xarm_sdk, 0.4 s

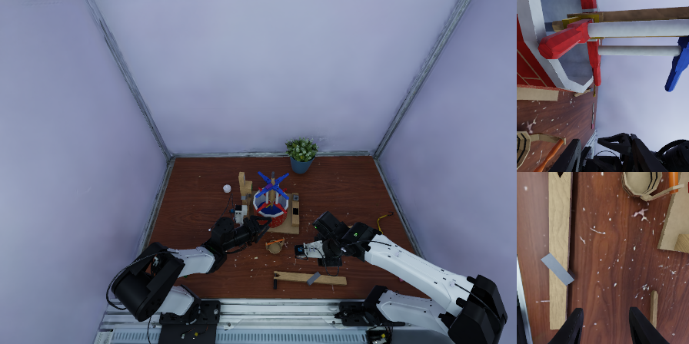R 163 -142 112, 16 19 -97, 98 4 17, 45. L 262 39 147, 48 -86 -19, 8 -17 98, 50. Camera -104 50 895, 64 3 -77, 1 -100 -3
right.set_servo_cartesian([163.4, -141.9, 112.2, 170.0, -10.4, 94.0])
right.set_gripper_position(413)
left.set_servo_cartesian([261.6, 38.9, 146.5, 100.7, -0.6, 29.2])
left.set_gripper_position(455)

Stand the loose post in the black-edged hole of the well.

right.set_servo_cartesian([116.8, -171.0, 76.0, 178.4, -2.5, 87.6])
right.set_gripper_position(424)
left.set_servo_cartesian([258.1, 34.6, 151.5, 96.8, 0.2, 28.1])
left.set_gripper_position(459)
